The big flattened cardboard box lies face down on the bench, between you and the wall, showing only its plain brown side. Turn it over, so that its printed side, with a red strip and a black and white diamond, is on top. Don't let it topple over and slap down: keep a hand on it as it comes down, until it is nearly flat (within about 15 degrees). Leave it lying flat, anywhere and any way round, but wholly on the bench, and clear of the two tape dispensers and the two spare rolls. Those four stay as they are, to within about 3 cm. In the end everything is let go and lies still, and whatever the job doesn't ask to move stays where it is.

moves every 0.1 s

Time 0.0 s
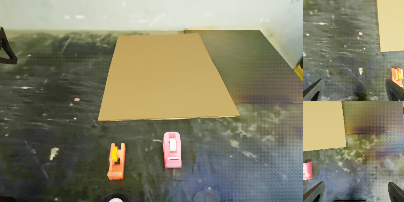C548 R592555324503589546600500494094 L414554330501588548600501497094

R493504502501502503500 L508504501502504503500
R485507504501505506500 L515507502504509506500
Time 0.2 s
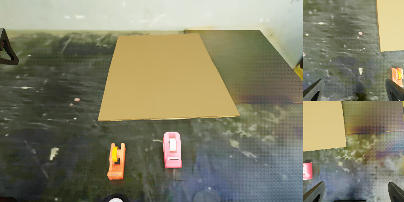C548 R592556325502589545600501493094 L416556330501588547600501495094

R471513508503510512500 L528512504508517511500
R461515511505514517500 L535510506514523516500
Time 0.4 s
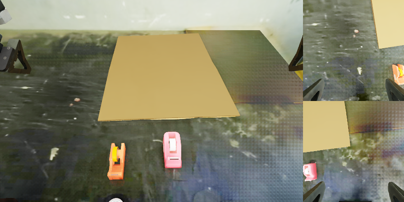C548 R587560326499590544599506491094 L422560330503588547599505484094

R458515512508518520500 L539509509518527519500
R458512514510521522500 L538508513520528521500
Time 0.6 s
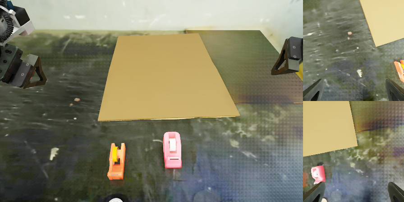C548 R580565327494589544598514484094 L430565329504586551594514469094

R458511516511522523500 L535508517521528521500
R458510519511523525500 L534508519522528522500
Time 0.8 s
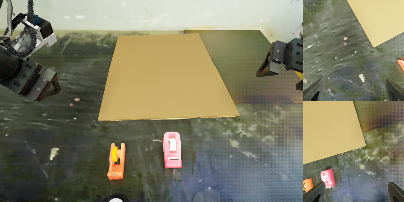C548 R573569328490587547594524475094 L436569330505583556585526455094

R459510520511524526500 L533506519523529522500
R461510520511525526500 L534505519524531521500
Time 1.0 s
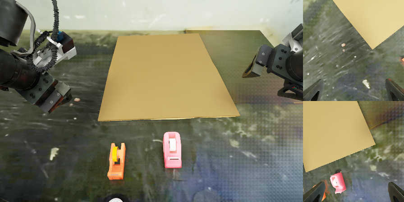C548 R566573330485585550588535467094 L443574330506580560573537443094

R463508520512525527500 L533503519525531521500
R465507520513525527500 L533503518525532521500
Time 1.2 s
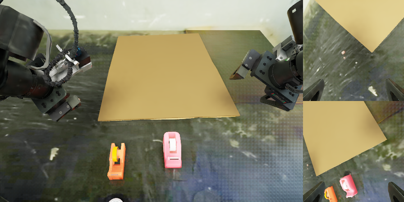C548 R560578331480582554579545459094 L448579331509576565558549435094

R468505521513525527500 L533502518525533520500
R470505521513525527500 L532501517524533520500
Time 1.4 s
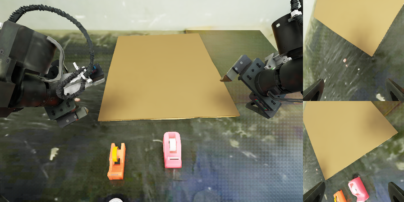C548 R554582333477579558569555453094 L453583332513572568540559430094

R472503521513526527500 L531500517524534520500
R474503521513526527500 L532499515525535519500
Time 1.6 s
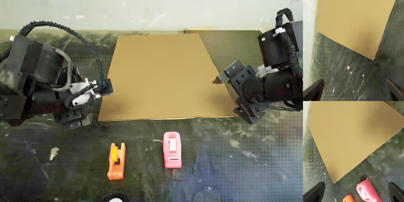C548 R549587334475575562557563447094 L457586333518569571522567429094

R477501520514526528500 L531501514524536519500
R479501520514526528500 L532503513523537519500
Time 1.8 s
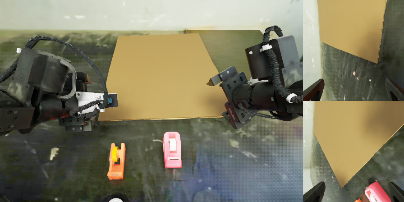C548 R545591335474570566544570443094 L460590334522565573503574433094

R484497518514523525500 L530499511520533516500
R488492518513520521500 L527498509518529513500
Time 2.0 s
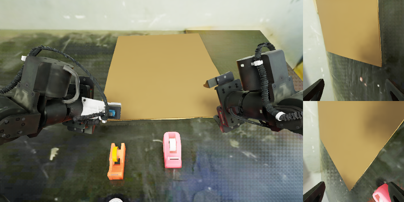C548 R543593336474565572531576442094 L463592335527562573486578439094

R494487516511514515500 L521492507514520507500
R498487513508510510500 L516490505510513502500
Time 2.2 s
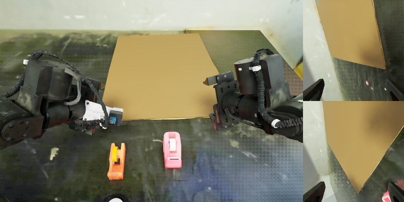C548 R542592338474560576522580444094 L464593336531560574477580444094

R500490509506506505500 L512489504507508499500
R500494506504504503500 L510491503505506499500
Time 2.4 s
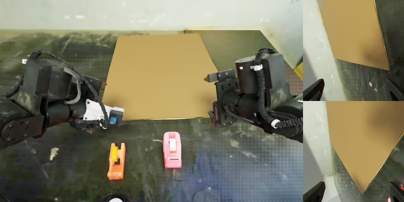C548 R542590339475558578518582445094 L465592336532559574475581447094

R500497504503503501500 L508493502503505498500
R500498502 L508494501503504498500
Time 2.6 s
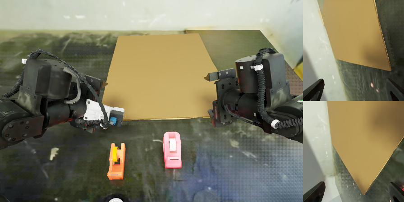C548 R542590340475557579517582446094 L466591336534558574475582448094

L506495501502503498500
L504497501
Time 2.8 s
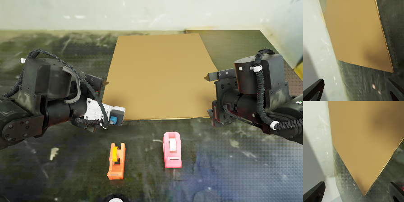C548 R542590340476556579516583446094 L467590337536557574475583450094

L502499500
hold
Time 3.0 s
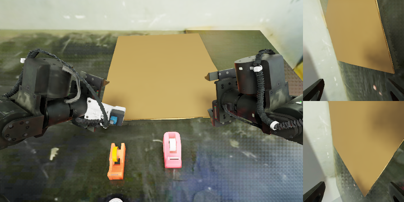C548 R542590340476556580516583447094 L467590337536556574475583450094

hold
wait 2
L498509505500498498500
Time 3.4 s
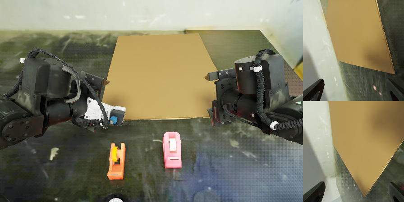C548 R542590340476556580516583447094 L467590337537556574475583450094

L497517510500497495500
L497529515500494492500
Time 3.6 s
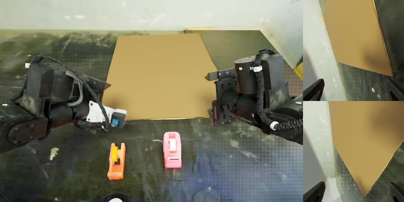C548 R542590340476556580516583447094 L467595337537557574475582449094

L497532518501492488500
L498529518503491484500
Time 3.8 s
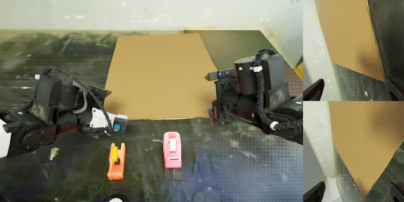C548 R542590340476556580516583447094 L467604338536558573478581446094

L500524518504490482500
L502516517506491483500
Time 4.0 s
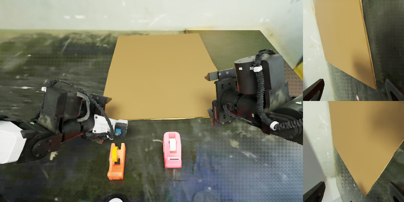C548 R542590340476556580516583447094 L466611339536558574484581444094

L503511516507492485500
L502505514507494488500
